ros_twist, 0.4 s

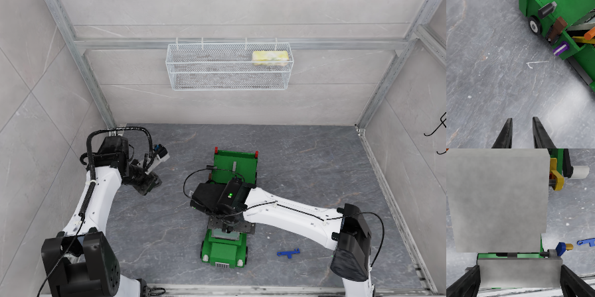R 212 39 154, 29 -5 -96, -14 -99 1, 83. L 339 284 182, 38 -36 -85, -69 -72 0, 24. Camera -111 65 899, 63 0 -78, 0 -100 0

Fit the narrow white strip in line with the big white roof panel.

right_twist: {linear: {x: 0.001, y: 0.005, z: 0.001}, angular: {x: 0.00, y: 0.00, z: 0.00}}
right_gripper: {position: 0.042}
left_twist: {linear: {x: 0.000, y: 0.000, z: 0.000}, angular: {x: 0.00, y: 0.00, z: 0.00}}
left_gripper: {position: 0.024}
